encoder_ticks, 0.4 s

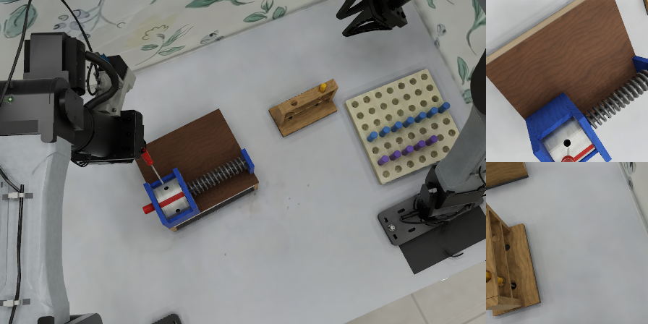R joints -15 109 92 -79 -46 -92, 356 -280 156, 11 71 -69, 97 -24 -10, 36. L joints -22 100 104 -89 20 3, 281 132 219, -6 -35 -94, -44 -84 34, 6. Camera 44 70 899, 21 -10 -97, -43 -90 0
1875,3291,3092,1146,1527,1003,36,1795,3189,3235,1033,2275,2086,6

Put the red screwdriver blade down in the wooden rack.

1866,3305,3114,1137,1507,1020,37,1803,3203,3251,1030,2282,2095,0
